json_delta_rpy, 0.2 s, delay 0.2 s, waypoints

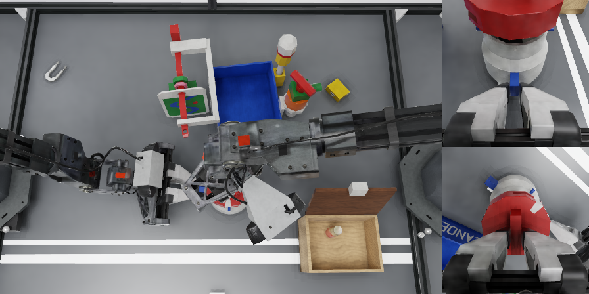R -17 -23 141, 1 2 -100, -62 79 1, 12. L -14 34 42, -3 -87 -49, -100 3 0, 10. Camera -158 -16 821, 29 1 -96, 0 -100 -1

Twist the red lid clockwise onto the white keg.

{"right": {"position": {"x": -1.9, "y": -2.5, "z": -12.6}, "rotation": {"roll": -1.1, "pitch": 0.3, "yaw": 0.0}, "grip": 0.00}, "left": {"position": {"x": -0.2, "y": 0.0, "z": 0.0}, "rotation": {"roll": 0.2, "pitch": 0.0, "yaw": -0.8}, "grip": 0.00}}
